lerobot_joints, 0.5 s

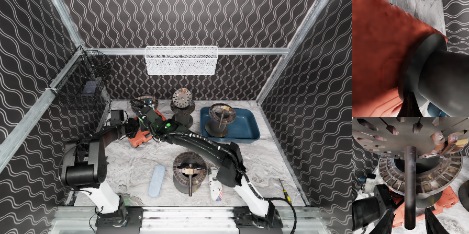R joints 58 137 133 -31 25 30, 402 206 220, 75 40 -52, 35 -91 -20, 44. L joints 6 102 59 -8 27 -58, 443 276 86, 60 -38 -70, 56 -42 71, 1. Camera -55 57 800, 63 0 -78, 0 -100 0
{"right_j1.pos": 58.0, "right_j2.pos": 137.4, "right_j3.pos": 133.3, "right_j4.pos": -31.0, "right_j5.pos": 25.5, "right_j6.pos": 29.9, "right_grip.pos": 46, "left_j1.pos": 5.7, "left_j2.pos": 102.3, "left_j3.pos": 59.3, "left_j4.pos": -7.8, "left_j5.pos": 26.7, "left_j6.pos": -58.4, "left_grip.pos": 1}

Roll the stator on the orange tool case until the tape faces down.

{"right_j1.pos": 58.0, "right_j2.pos": 136.7, "right_j3.pos": 132.6, "right_j4.pos": -30.2, "right_j5.pos": 25.4, "right_j6.pos": 29.7, "right_grip.pos": 42, "left_j1.pos": 5.4, "left_j2.pos": 104.3, "left_j3.pos": 58.4, "left_j4.pos": -10.1, "left_j5.pos": 25.6, "left_j6.pos": -58.4, "left_grip.pos": 1}
